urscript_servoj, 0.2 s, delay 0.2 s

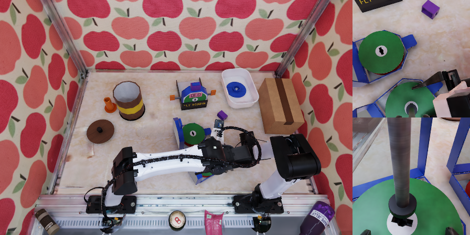R joints 7 95 21 -1 -72 -77, 179 -121 49, -4 95 -30, 100 5 2, 65. L joints -80 113 109 -71 -38 -65, 178 -97 219, 65 -11 -75, -17 -99 0, 20. Camera -141 50 963, 51 -1 -86, 0 -100 1
servoj([0.1225, 1.6603, 0.3616, -0.0165, -1.2606, -1.3359]) # right
rq_move(78) # right
servoj([-1.3936, 1.9688, 1.9038, -1.2352, -0.6710, -1.1385]) # left
rq_move(202) # left

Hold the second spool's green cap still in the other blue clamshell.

servoj([0.1064, 1.6058, 0.3882, -0.2239, -1.2219, -1.4115]) # right
servoj([-1.3870, 1.9666, 2.0090, -1.3506, -0.6616, -1.1332]) # left
rq_move(255) # left
